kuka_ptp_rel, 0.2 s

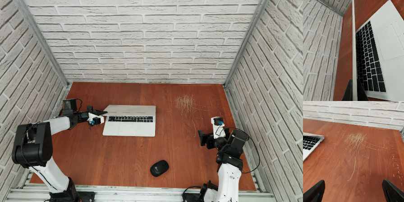R joints -27 49 23 -7 -38 -21, 286 -337 152, 87 24 -43, 26 -97 -1, 88. L joints 7 102 53 3 61 100, 406 203 119, 44 -83 -35, -61 1 -80, 5. Camera -133 -76 900, 63 2 -78, 2 -100 -2

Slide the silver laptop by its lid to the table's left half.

L: PTP_REL {A1 1.52, A2 1.64, A3 0.31, A4 -0.11, A5 1.92, A6 3.06}
L: GRIP(0.0)
